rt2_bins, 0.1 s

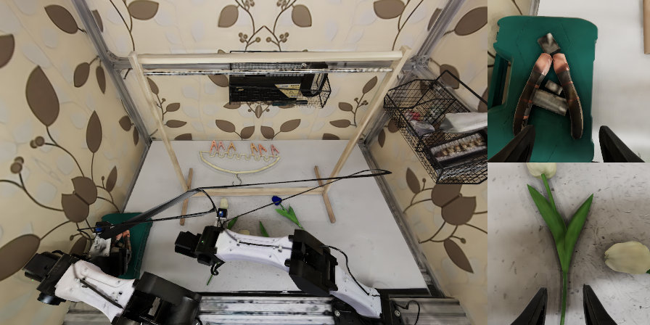R 210 142 38, 50 -8 -86, -13 -99 2, 36. L 134 460 115, 54 9 -83, 10 -99 -3, 66. Camera -58 63 802, 64 1 -77, 1 -100 0

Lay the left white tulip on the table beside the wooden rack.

0 128 128 127 128 128 128 168 128 128 133 128 128 128 27
